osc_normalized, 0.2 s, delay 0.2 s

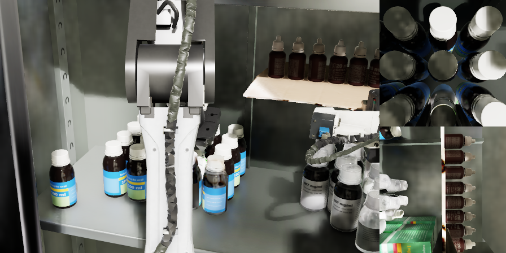R 386 -51 248, 92 40 0, 1 -1 100, 1. L 476 241 101, 55 0 -84, -1 -100 0, 28. Camera -403 -21 526, 88 28 -39, 30 -95 0

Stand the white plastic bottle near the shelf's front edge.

[0.000, 0.000, 0.000, 0.000, 0.000, 0.000, 1.00, -0.028, -0.013, 0.093, 0.044, -0.156, 0.000, 1.00]
